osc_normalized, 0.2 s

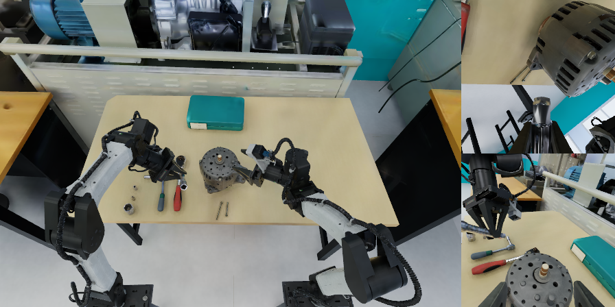R 354 -74 233, 48 87 -14, 87 -46 15, 59. L 346 117 164, -1 -69 -73, 56 -60 57, 17. Camera -99 -23 948, 56 -2 -83, -2 -100 1

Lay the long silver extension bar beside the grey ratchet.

[-0.004, -0.085, -0.040, -0.072, 0.130, -0.112, -0.28, 0.011, 0.122, -0.097, 0.175, -0.114, -0.105, 1.00]
